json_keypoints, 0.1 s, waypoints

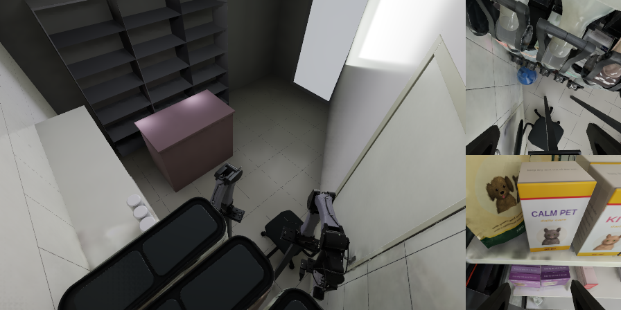R 339 -340 322, 82 -40 -42, -43 -90 2, 65. L 278 273 514, 44 -2 -90, -1 -100 1, 92. Camera 554 42 1526, -59 -25 -77, -39 92 0
{"right": {"points": [241.0, -292.3, 372.2, 357.0, -301.5, 320.8, 320.9, -378.1, 322.7]}, "left": {"points": [224.9, 274.8, 621.6, 277.4, 216.8, 514.8, 278.6, 328.7, 513.2]}}

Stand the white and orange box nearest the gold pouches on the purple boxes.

{"right": {"points": [267.0, -288.7, 388.0, 382.4, -320.3, 344.7, 333.0, -388.6, 345.1]}, "left": {"points": [224.8, 274.8, 621.7, 277.3, 216.7, 514.9, 278.5, 328.7, 513.3]}}
